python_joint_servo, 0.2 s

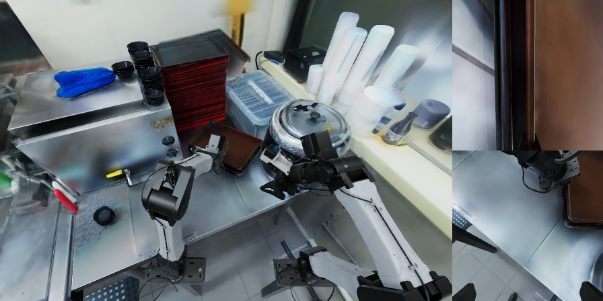R joints 16 63 75 -69 -30 -37, 219 -80 293, 32 62 -72, 89 -46 -1, 86. L joints -19 106 67 -12 -8 -81, 455 103 90, 64 -6 -77, 69 -40 60, 2. Camera -122 64 829, 65 -1 -76, 1 -100 2
right.servo_j([0.277, 1.107, 1.317, -1.197, -0.528, -0.649])
right.gripper.move(0.086)
left.servo_j([-0.326, 1.846, 1.162, -0.209, -0.145, -1.416])
left.gripper.move(0.002)

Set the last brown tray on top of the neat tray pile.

right.gripper.move(0.087)
left.servo_j([-0.325, 1.854, 1.162, -0.122, -0.194, -1.423])
left.gripper.move(0.000)
